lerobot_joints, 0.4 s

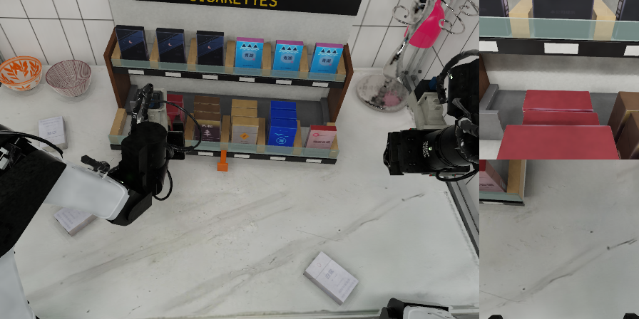R joints -8 63 66 -63 -3 -7, 264 -333 221, 50 -2 -87, -2 -100 1, 70. L joints -35 105 41 52 -29 -8, 430 101 139, 98 -9 -20, -9 -100 3, 49. Camera -120 3 742, 59 -7 -80, -5 -100 5
{"right_j1.pos": -7.9, "right_j2.pos": 63.1, "right_j3.pos": 66.0, "right_j4.pos": -62.6, "right_j5.pos": -3.0, "right_j6.pos": -6.6, "right_grip.pos": 75, "left_j1.pos": -35.0, "left_j2.pos": 104.9, "left_j3.pos": 41.4, "left_j4.pos": 51.6, "left_j5.pos": -29.4, "left_j6.pos": -7.8, "left_grip.pos": 53}

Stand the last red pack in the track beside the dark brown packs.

{"right_j1.pos": -7.9, "right_j2.pos": 63.1, "right_j3.pos": 66.0, "right_j4.pos": -62.6, "right_j5.pos": -3.0, "right_j6.pos": -6.6, "right_grip.pos": 76, "left_j1.pos": -34.9, "left_j2.pos": 107.5, "left_j3.pos": 42.6, "left_j4.pos": 49.7, "left_j5.pos": -28.8, "left_j6.pos": -7.9, "left_grip.pos": 42}
